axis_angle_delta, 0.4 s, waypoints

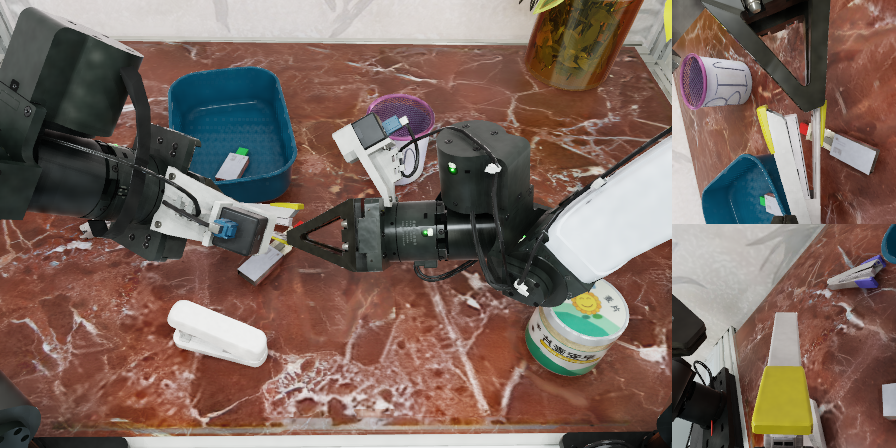R 195 43 130, 14 96 -24, 65 -27 -71, 17. L 194 114 180, 46 -57 -68, -65 31 -69, 0. Camera -164 24 571, 65 -2 -76, -1 -100 2

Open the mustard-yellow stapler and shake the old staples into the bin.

right position: 0.0 0.0 0.0; gripper: 0.0
left position: 0.4 -3.7 -2.6; rotation: 0.94 0.12 -0.32 2.0
